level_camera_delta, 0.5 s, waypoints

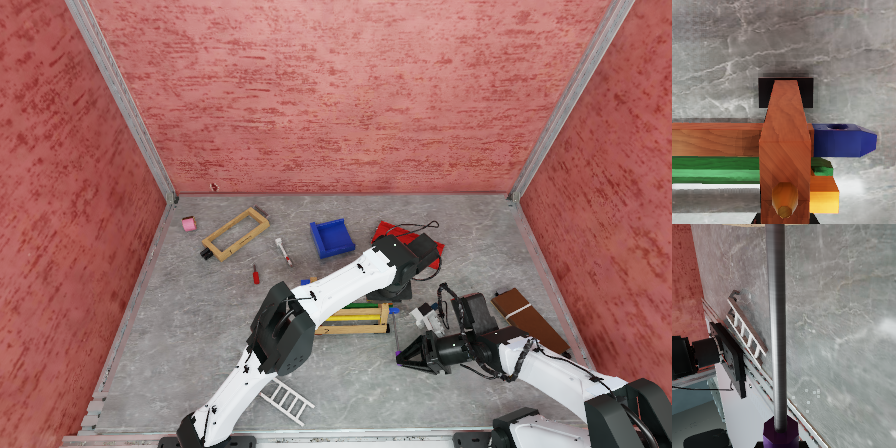R 156 795 267, -87 50 -3, 50 87 1, 13. L 124 788 424, 0 97 25, 100 0 3, 16. Camera 885, 1 77 64, 100 -1 0

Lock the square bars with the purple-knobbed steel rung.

R500500513500500500487 L500500500500500500485
